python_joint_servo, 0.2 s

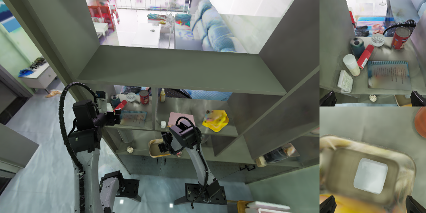R joints 35 141 48 33 3 6, 326 -18 128, 44 23 -87, 46 -89 0, 87. L joints 19 51 66 -48 15 9, 274 276 619, 85 1 -52, 1 -100 0, 93. Camera -81 31 1127, 62 1 -79, 6 -100 3
right.servo_j([0.609, 2.467, 0.833, 0.576, 0.059, 0.112])
right.gripper.move(0.087)
left.servo_j([0.326, 0.893, 1.145, -0.830, 0.269, 0.165])
left.gripper.move(0.093)

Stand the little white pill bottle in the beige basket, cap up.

right.servo_j([0.614, 2.465, 0.826, 0.573, 0.060, 0.112])
right.gripper.move(0.088)
